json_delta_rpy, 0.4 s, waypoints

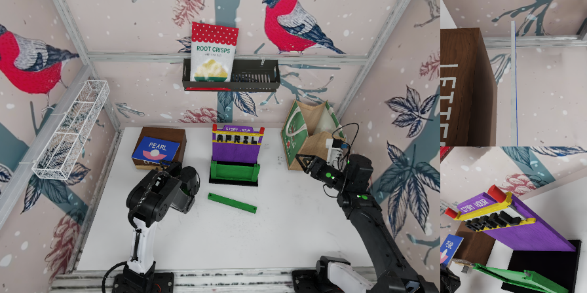R 340 -246 270, 80 54 -26, 24 -68 -69, 59. L 423 282 133, 68 73 -1, 2 -1 100, 4. Camera -128 72 919, 63 -3 -78, -2 -100 2

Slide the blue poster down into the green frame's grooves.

{"right": {"position": {"x": -69.5, "y": 102.7, "z": -20.7}, "rotation": {"roll": 30.6, "pitch": 10.3, "yaw": -2.2}, "grip": 0.64}, "left": {"position": {"x": -63.6, "y": -82.1, "z": 44.6}, "rotation": {"roll": -0.3, "pitch": 0.0, "yaw": -29.0}, "grip": 0.00}}
